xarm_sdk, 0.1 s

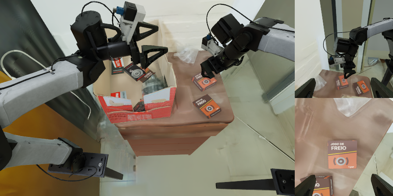R 392 -99 108, 25 13 -96, 57 -82 4, 91. L 318 124 322, 32 -95 -1, -95 -32 2, 92. Camera -56 113 649, 48 8 -87, 9 -100 -4
right.set_servo_cartesian([392.4, -99.0, 107.6, 177.9, -16.1, 35.6])
right.set_gripper_position(840)
left.set_servo_cartesian([318.0, 124.3, 321.6, 118.8, -88.8, -10.3])
left.set_gripper_position(847)

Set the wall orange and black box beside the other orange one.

right.set_servo_cartesian([395.4, -96.1, 128.1, 178.5, -18.9, 35.4])
right.set_gripper_position(850)
left.set_servo_cartesian([318.1, 124.4, 321.6, 118.8, -88.8, -10.3])
